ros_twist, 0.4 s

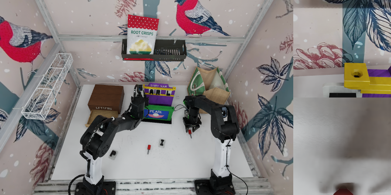R 322 -242 20, -31 -2 -95, 5 -100 0, 38. L 500 75 200, 99 -8 -13, -8 -100 2, 23. Camera -128 72 919, 63 -3 -78, -2 -100 2

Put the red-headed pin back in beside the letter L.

right_twist: {linear: {x: 0.003, y: 0.001, z: 0.001}, angular: {x: 0.00, y: 0.00, z: 0.00}}
right_gripper: {position: 0.039}
left_twist: {linear: {x: 0.001, y: 0.001, z: 0.000}, angular: {x: 0.00, y: 0.00, z: 0.00}}
left_gripper: {position: 0.000}
